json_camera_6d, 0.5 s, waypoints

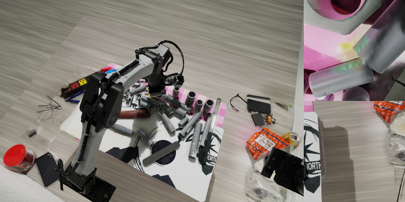R 329 159 473, 22 1 98, 90 39 -21, 94. L 35 -41 884, 21 43 88, 6 89 -45, 47. Camera 813, 0 -46 -89
{"right": {"position": [0.329, 0.159, 0.473], "rotation": [0.383, -0.921, -0.073, 0.897, 0.390, -0.206], "gripper": 0.094}, "left": {"position": [0.035, -0.041, 0.884], "rotation": [0.976, -0.150, -0.160, 0.063, 0.889, -0.453], "gripper": 0.047}}

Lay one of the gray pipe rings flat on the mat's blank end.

{"right": {"position": [0.329, 0.159, 0.473], "rotation": [0.383, -0.921, -0.073, 0.897, 0.390, -0.206], "gripper": 0.094}, "left": {"position": [0.035, -0.037, 0.894], "rotation": [0.975, -0.158, -0.156, 0.072, 0.889, -0.452], "gripper": 0.046}}
